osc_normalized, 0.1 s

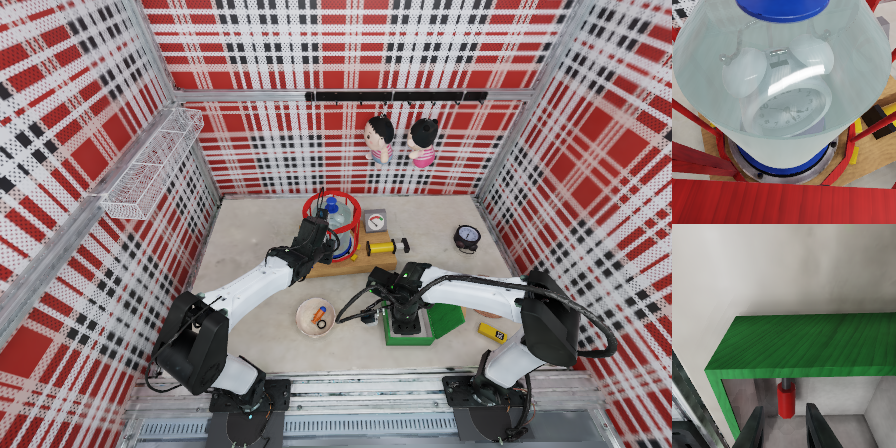R 154 -110 63, 0 -12 -99, 100 -3 0, 28. L 372 116 169, 74 -23 -63, -29 -96 1, 51. Camera -140 91 837, 66 -2 -75, -2 -100 1

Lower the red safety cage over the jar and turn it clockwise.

[0.000, 0.000, 0.000, 0.000, 0.000, 0.000, 0.41, 0.001, 0.002, 0.003, 0.000, 0.000, 0.000, 0.17]
